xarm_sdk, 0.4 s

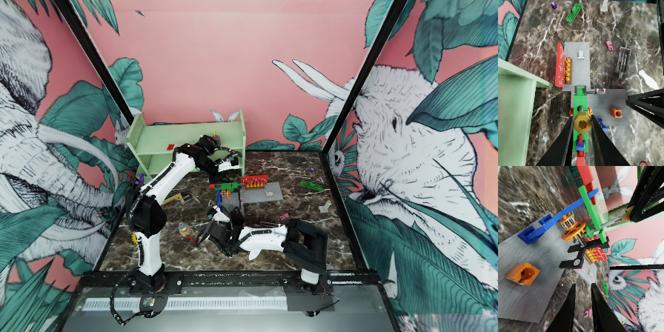R 263 -6 119, 92 -9 -39, 31 -46 83, 19. L 383 32 197, 6 -58 -81, -99 -12 1, 22. Camera -106 -46 891, 63 -2 -77, -1 -100 2
right.set_servo_cartesian([263.0, -6.2, 118.9, 114.9, -23.3, 74.2])
right.set_gripper_position(171)
left.set_servo_cartesian([382.9, 32.4, 197.5, 179.6, -35.7, -83.0])
left.set_gripper_position(198)

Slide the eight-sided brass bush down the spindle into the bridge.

right.set_servo_cartesian([262.9, -6.1, 118.6, 114.9, -23.3, 74.2])
right.set_gripper_position(174)
left.set_servo_cartesian([383.0, 31.2, 189.4, 179.8, -35.7, -83.1])
left.set_gripper_position(0)
